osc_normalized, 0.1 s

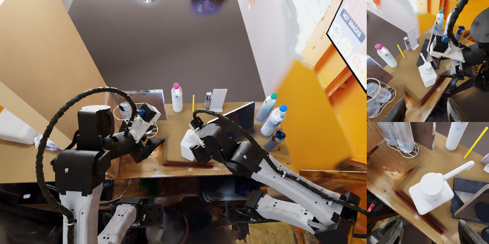R 215 -22 209, 55 38 -74, 57 -82 0, 66. L 178 113 373, 50 -65 -57, -79 -61 0, 51. Camera -83 34 894, 49 0 -87, -3 -100 -2

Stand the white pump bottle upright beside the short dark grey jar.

[0.004, -0.004, 0.003, 0.003, -0.005, 0.000, -0.40, 0.000, 0.000, 0.000, 0.000, 0.000, 0.000, -0.11]
